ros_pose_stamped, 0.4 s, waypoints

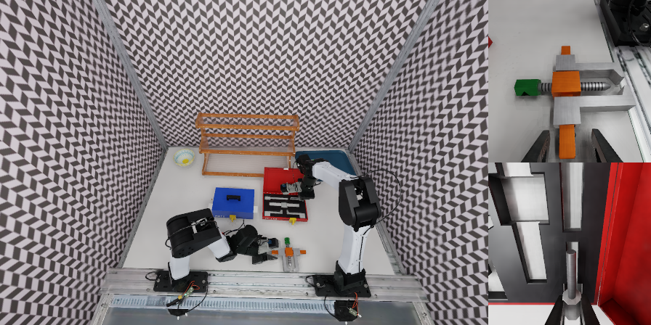R 366 -213 45, 0 0 -100, 100 -4 0, 15. L 113 -60 21, 1 -86 -51, -100 -1 0, 41. Camera -139 46 908, 64 3 -77, 3 -100 -1
right_pose: {position: {x: 0.3656, y: -0.2126, z: 0.0451}, orientation: {x: 0.721, y: 0.693, z: 0.000, w: 0.002}}
right_gripper: {position: 0.0152}
left_pose: {position: {x: 0.1129, y: -0.0599, z: 0.0210}, orientation: {x: 0.618, y: -0.612, z: 0.352, w: 0.346}}
left_gripper: {position: 0.0409}

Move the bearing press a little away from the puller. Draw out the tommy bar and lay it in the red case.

right_pose: {position: {x: 0.3656, y: -0.2126, z: 0.0451}, orientation: {x: 0.721, y: 0.693, z: -0.001, w: 0.002}}
right_gripper: {position: 0.0000}
left_pose: {position: {x: 0.1154, y: -0.0606, z: 0.0164}, orientation: {x: 0.625, y: -0.607, z: 0.353, w: 0.341}}
left_gripper: {position: 0.0411}
